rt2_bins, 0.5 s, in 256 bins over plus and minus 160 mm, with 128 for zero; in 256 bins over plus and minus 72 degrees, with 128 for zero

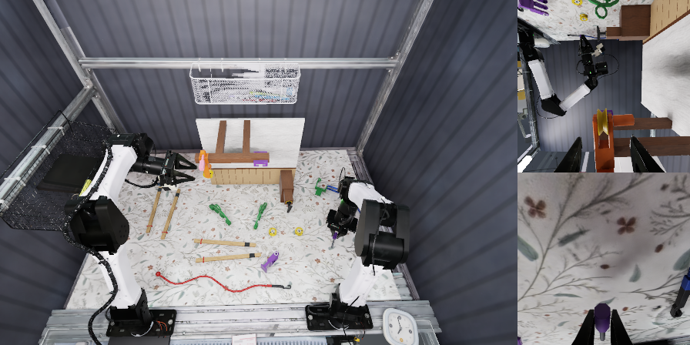R 264 -351 41, -17 7 -98, -44 -90 1, 13. L 375 151 288, 0 -95 -31, 100 -1 3, 40. Camera -131 -53 891, 64 -2 -77, -2 -100 0

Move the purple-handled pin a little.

0 123 129 137 127 128 103 255 128 128 128 128 128 128 141
